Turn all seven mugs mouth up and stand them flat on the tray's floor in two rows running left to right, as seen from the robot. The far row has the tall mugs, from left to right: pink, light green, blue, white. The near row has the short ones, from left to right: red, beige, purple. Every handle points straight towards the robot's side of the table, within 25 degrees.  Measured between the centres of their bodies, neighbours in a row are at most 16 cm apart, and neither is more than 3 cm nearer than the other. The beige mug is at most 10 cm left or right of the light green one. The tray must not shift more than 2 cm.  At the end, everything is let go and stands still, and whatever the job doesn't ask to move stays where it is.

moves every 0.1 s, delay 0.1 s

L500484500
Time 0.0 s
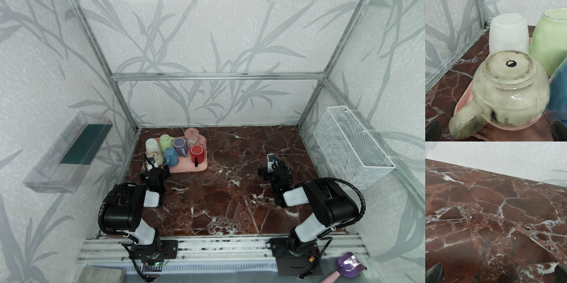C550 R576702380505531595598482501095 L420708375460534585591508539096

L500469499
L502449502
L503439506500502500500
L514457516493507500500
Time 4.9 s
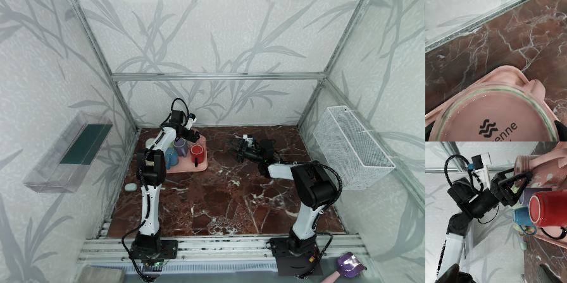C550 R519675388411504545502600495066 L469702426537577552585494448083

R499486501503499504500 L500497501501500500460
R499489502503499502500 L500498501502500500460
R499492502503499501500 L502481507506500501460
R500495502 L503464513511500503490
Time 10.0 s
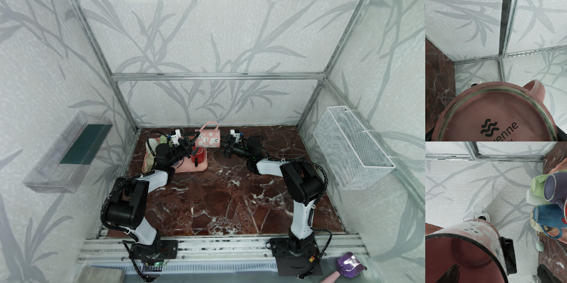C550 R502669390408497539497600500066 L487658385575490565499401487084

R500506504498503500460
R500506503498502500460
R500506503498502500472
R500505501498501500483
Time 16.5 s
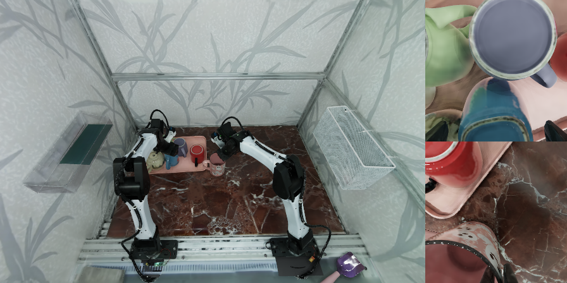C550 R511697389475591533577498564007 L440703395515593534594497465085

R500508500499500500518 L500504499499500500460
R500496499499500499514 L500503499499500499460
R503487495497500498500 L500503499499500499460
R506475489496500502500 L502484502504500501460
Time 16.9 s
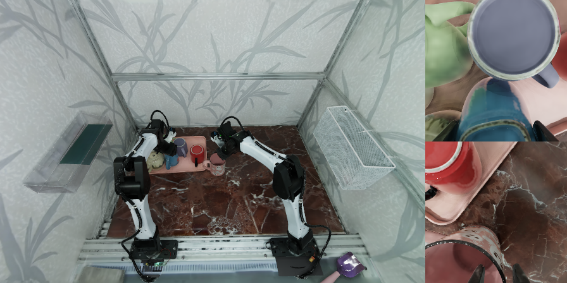C550 R510696391473590535577498564023 L440703395515593533594497465065

R509467483495500507500 L504465505508500502460
R515468471494500517500 L504443502508500502490
R519466464494500525500 L505421499508500502490
R520468462494500531540 L511411493507499497490
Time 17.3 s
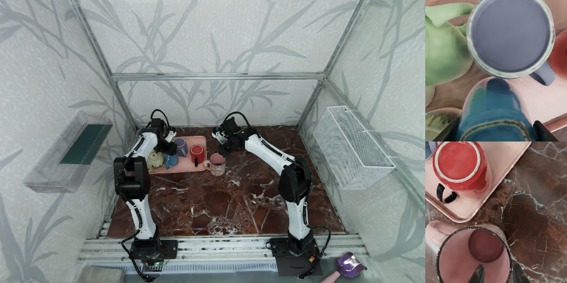C550 R511685386463586535577507564023 L440700395515593533594498465065

R513465467496500536540 L517413484505497492490
R506465469497498538524 L531432471501496482490
R504465468497498539500 L543447462497495472490
R503463469497497540500 L552458457495494465490
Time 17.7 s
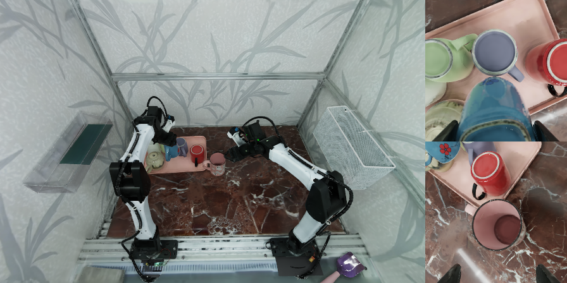C550 R520675375438570534572535560064 L445681394521591536594492466065

R504461468497497540500 L557461457494493461490
R505459468498497540500 L559462458494493459490
R506458468498497540500 L560458462496493457490
R507457468498497540500 L561455465498492456490
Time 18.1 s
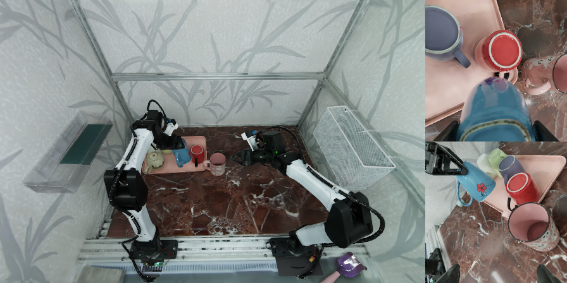C550 R525665365416542535555561558065 L459676381547584529588459476065

R508455469499497541500 L561452467498492455490
R510453470499497540500 L561449469499493455490
R512451470500498540500 L561447471499494454490
R513451472501498537500 L559445470499494453490
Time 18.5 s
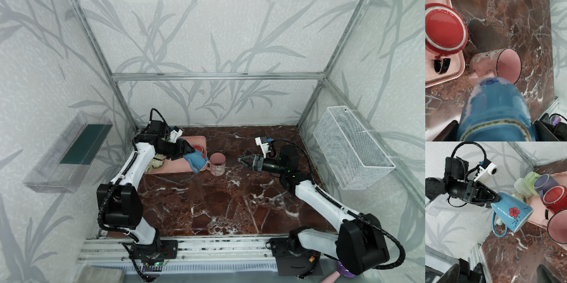C550 R529654354407503535523580555065 L478671368573562529566425491065

R513453473502499535500 L558443469498494453490
R510463483502499524500 L556439468498494453490
R507474492502500515500 L554435468498493453490
R505485499501502508500 L547433471499493455490
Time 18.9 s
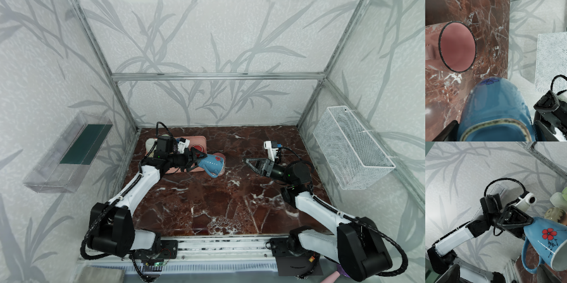C550 R532645347408479533501583556065 L493668358587539531539408505065

R503496503499503504500 L539432474500492458490
R503502506497503502500 L522436489505492468490
R502506507496503501500 L508442498508493477490
R501507507496503500500 L498447504511494483490
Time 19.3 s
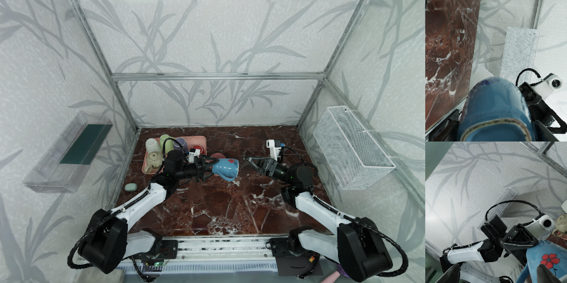C550 R533641346409473532497581558065 L507661349594515532510402517065

R501507506497502500500 L495456503511495488490
R500506505 L496462500511497490490
R500505504 L496466499511497492490
R500504502 L496469498510498493490
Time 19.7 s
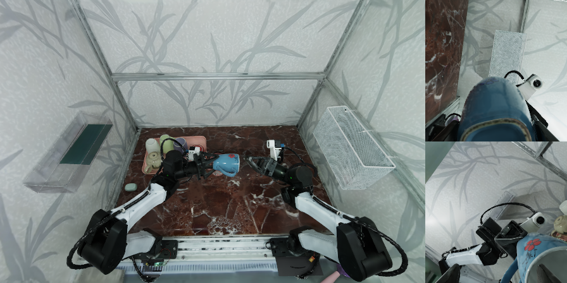C550 R533642347410474534497583556065 L506656350593509535503401515065

R500502501 L497477499509499495490
L498487500506499497490
L499495502503499499490
hold
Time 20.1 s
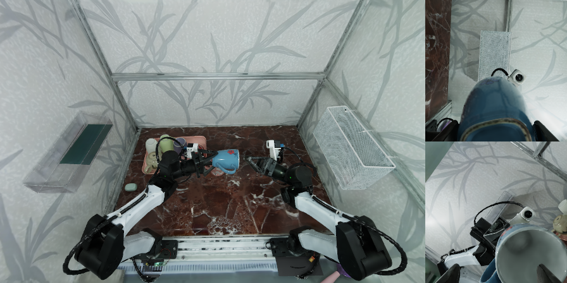C550 R533642348410474534497583556065 L506650349593502537499400508065

hold
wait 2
R487498501
R474495502500501499500
R464492504
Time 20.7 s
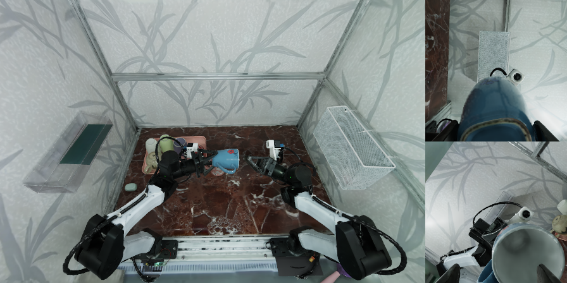C550 R531643348410475535498584555065 L505650349593501537498400508065

R462486506502503500500
R477488509503504501500
R490491509502505501500
R498492507503504501460
